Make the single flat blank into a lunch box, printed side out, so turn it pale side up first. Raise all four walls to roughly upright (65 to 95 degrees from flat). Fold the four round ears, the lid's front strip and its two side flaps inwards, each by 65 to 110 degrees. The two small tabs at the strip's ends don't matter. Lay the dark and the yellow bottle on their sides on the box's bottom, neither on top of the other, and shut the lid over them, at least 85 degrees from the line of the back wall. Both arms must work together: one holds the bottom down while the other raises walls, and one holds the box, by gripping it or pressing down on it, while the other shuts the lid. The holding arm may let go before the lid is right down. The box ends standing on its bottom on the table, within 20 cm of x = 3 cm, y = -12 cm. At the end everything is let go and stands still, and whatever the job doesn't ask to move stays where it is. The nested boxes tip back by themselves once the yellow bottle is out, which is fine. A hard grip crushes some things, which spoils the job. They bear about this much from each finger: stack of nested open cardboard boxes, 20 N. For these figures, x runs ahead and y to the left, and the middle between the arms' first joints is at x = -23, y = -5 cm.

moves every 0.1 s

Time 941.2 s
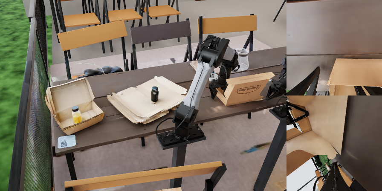C535 R662701532431564466562577518000 L601704542495600498596505527073

R477500541499504500500 L470528476488500514500
R477500538499504500500 L470528476488500514500
R476499528499504501500 L470528476488500514500
R474500521498504501500 L470528475488501514500
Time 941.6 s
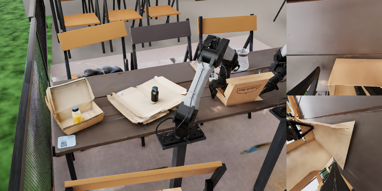C535 R654700544431564467562576518000 L601704542495600498596505527073

R475500513498503501500 L471528475488501514500
R477500510499502500500 L471528475488501514500
R484500503500500500500 L470528476488500514500
R490500498501497499500 L470528476488500514500
